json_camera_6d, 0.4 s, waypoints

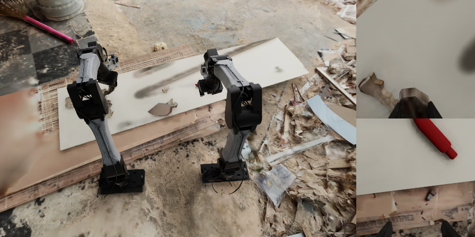R 142 -123 949, -6 35 93, 98 -16 13, 58. L -341 -179 1002, 7 32 95, 95 26 -16, 31. Camera 891, -1 -47 -88
{"right": {"position": [0.142, -0.123, 0.949], "rotation": [-0.199, -0.921, 0.336, 0.978, -0.164, 0.129], "gripper": 0.058}, "left": {"position": [-0.341, -0.179, 1.002], "rotation": [0.298, -0.912, 0.282, 0.952, 0.262, -0.158], "gripper": 0.031}}

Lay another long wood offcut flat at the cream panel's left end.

{"right": {"position": [0.025, -0.173, 0.981], "rotation": [-0.248, -0.937, 0.247, 0.966, -0.220, 0.138], "gripper": 0.058}, "left": {"position": [-0.444, -0.191, 1.027], "rotation": [-0.097, -0.956, 0.278, 0.995, -0.086, 0.050], "gripper": 0.025}}
